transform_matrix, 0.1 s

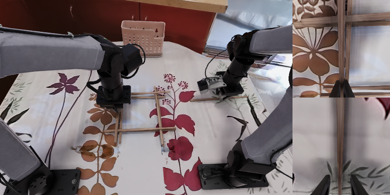R 291 -329 24, -1 -1 -100, 100 7 -1, 32. L 219 75 58, 0 0 -100, 0 -100 0, 6. Camera -80 -2 545, 58 -4 -82, -4 -100 2
right matrix: -0.066 0.998 -0.008 0.291 0.998 0.066 -0.010 -0.329 -0.009 -0.009 -1.000 0.024; gripper: 0.032
left matrix: 1.000 -0.002 -0.003 0.219 -0.002 -1.000 0.001 0.075 -0.003 -0.001 -1.000 0.058; gripper: 0.006

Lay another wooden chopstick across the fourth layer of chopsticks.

right matrix: -0.069 0.998 -0.005 0.289 0.998 0.069 -0.006 -0.327 -0.005 -0.005 -1.000 0.013; gripper: 0.033
left matrix: 1.000 0.005 -0.001 0.223 0.005 -1.000 0.006 0.071 -0.001 -0.006 -1.000 0.042; gripper: 0.000
